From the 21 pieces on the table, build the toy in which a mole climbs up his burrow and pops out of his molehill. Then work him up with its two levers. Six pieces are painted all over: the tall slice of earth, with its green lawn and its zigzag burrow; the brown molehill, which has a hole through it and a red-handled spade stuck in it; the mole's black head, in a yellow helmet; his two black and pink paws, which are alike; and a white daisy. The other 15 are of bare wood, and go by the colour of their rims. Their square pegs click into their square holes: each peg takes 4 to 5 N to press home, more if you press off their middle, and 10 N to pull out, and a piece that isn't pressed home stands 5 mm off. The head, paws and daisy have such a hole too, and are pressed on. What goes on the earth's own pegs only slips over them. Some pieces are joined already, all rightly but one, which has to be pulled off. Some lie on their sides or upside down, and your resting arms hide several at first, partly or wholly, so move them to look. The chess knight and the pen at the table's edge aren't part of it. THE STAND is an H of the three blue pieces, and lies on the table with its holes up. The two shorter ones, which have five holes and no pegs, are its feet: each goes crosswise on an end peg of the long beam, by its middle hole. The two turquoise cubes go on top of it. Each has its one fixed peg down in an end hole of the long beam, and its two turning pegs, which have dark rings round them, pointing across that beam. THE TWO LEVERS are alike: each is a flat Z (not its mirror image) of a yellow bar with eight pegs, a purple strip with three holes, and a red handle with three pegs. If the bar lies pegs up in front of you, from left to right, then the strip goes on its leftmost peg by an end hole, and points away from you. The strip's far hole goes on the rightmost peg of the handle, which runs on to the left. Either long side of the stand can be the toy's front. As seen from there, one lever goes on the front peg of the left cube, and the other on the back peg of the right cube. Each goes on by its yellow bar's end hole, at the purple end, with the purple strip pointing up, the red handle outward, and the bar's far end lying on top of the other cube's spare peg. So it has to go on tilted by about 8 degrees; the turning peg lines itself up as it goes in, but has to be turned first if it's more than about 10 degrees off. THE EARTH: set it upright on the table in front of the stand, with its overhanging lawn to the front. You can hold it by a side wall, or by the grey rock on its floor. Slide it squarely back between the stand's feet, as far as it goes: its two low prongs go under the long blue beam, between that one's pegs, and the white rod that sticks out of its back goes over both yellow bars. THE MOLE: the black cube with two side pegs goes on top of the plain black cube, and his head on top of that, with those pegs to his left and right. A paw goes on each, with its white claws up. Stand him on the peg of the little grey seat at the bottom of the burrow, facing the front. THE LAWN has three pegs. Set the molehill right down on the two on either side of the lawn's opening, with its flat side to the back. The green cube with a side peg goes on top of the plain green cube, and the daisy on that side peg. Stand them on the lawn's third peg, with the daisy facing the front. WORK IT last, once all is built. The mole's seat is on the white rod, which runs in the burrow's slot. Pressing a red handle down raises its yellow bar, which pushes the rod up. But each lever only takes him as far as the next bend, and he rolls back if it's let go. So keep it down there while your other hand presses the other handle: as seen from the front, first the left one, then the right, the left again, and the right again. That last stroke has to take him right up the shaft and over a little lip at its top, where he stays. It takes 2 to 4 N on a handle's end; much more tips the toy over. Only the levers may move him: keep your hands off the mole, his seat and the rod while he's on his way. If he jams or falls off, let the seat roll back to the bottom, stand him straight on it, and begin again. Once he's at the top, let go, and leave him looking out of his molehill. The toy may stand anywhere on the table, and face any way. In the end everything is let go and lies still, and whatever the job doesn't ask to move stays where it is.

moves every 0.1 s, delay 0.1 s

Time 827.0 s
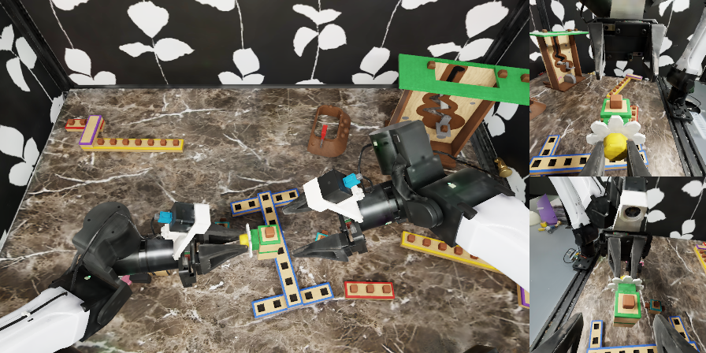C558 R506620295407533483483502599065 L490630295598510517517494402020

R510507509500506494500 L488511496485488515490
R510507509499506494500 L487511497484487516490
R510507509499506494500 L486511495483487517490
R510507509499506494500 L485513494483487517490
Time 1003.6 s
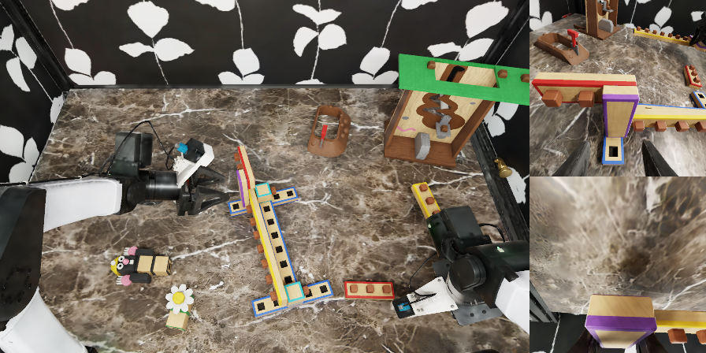C558 R587666283539592508482499598030 L478656335591537517524484404049

R488492493500532495490
R488490496503533494490
R487488499505533494490
R485489499504533494490
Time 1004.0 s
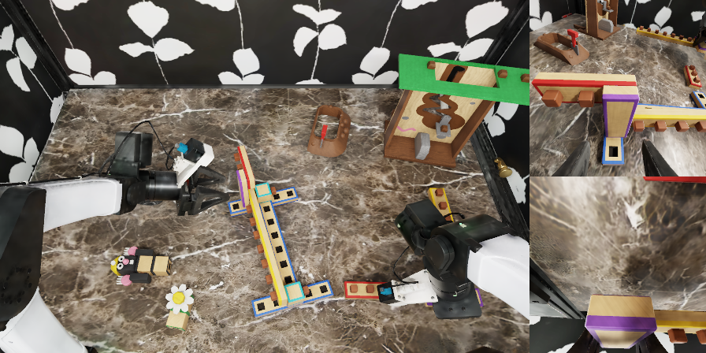C558 R583666282544590494507503600030 L478656335591537517524484404049

R484491497503533494490
R483491495503533495490
R483491494502533495490
R483490493502533495490
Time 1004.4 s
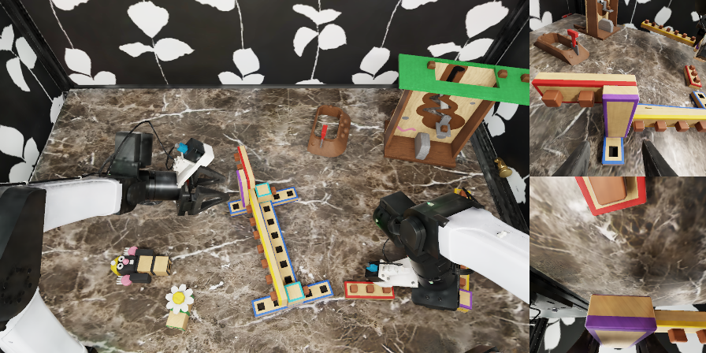C558 R578664283546587485535498594030 L478656335591537517524484404049

R482490493501533495490
R482490492500532495490
R482490491499532495490
R482490491499532494490
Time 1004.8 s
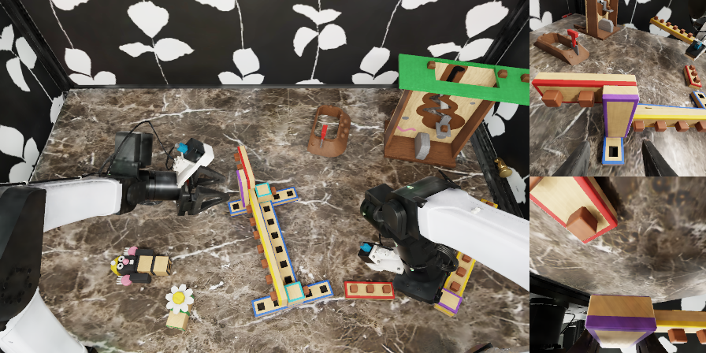C558 R573664283543586474560494580030 L478656335591537517524484404049

R482490490499532494490
R481489490498532494490
R481489490498532494490
R481489490497532494490
